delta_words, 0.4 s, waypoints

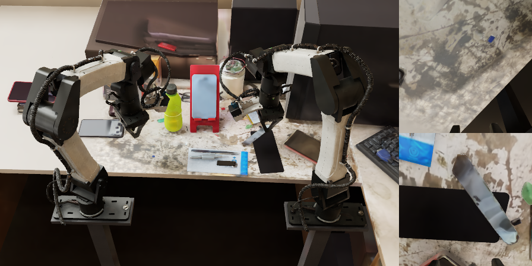R 196 943 928, 0 100 -1, -18 1 98, 38. L -186 908 866, 1 100 1, 54 1 -84, 22. Camera 1019, 0 73 69, 100 0 0

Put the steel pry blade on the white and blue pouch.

R left 10 down 1 away 15 tipaway 1 ccw 19 close 1 L left 46 up 13 near 6 tipnear 1 ccw 4 tipleft 1 close 1
